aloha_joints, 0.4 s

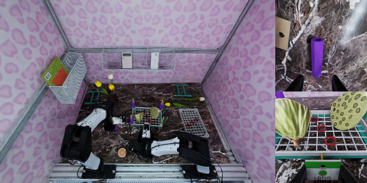R joints 75 113 58 -14 65 67, 239 8 69, 91 -9 -40, -9 -100 0, 49. L joints -9 92 58 -55 -1 66, 266 262 54, 0 0 -100, -97 -26 0, 44. Camera -81 59 886, 63 1 -77, 0 -100 -1
[-0.158, 1.612, 1.007, -0.953, -0.010, 1.153, 0.47, 1.312, 1.964, 1.012, -0.247, 1.130, 1.170, 0.53]

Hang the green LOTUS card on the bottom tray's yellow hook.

[-0.158, 1.612, 1.007, -0.953, -0.010, 1.153, 0.47, 1.293, 1.983, 1.026, -0.232, 1.130, 1.161, 0.48]
